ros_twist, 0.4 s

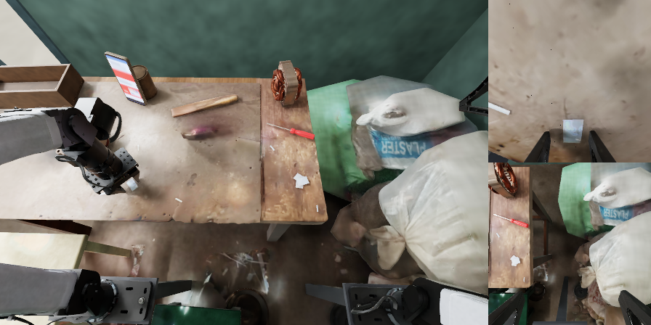R 276 -353 303, 47 0 -88, -1 -100 -1, 95. L 257 317 17, -2 -1 -100, 72 -70 -1, 39. Camera 53 6 543, 46 2 -89, 2 -100 -1

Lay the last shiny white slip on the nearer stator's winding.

right_twist: {linear: {x: 0.000, y: 0.000, z: 0.000}, angular: {x: 0.00, y: 0.00, z: 0.00}}
right_gripper: {position: 0.095}
left_twist: {linear: {x: 0.000, y: 0.000, z: -0.002}, angular: {x: 0.00, y: 0.00, z: 0.00}}
left_gripper: {position: 0.041}
